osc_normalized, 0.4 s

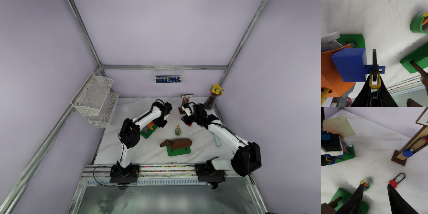R 343 -145 191, 56 39 -73, 56 -83 -1, 49. L 300 60 130, 4 6 -100, -63 -77 -7, 13. Camera -125 63 892, 63 -2 -77, -1 -100 1

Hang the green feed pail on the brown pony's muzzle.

[0.055, -0.037, -0.062, 0.045, -0.098, -0.070, -0.07, -0.013, 0.006, 0.090, -0.001, -0.001, 0.000, 0.74]
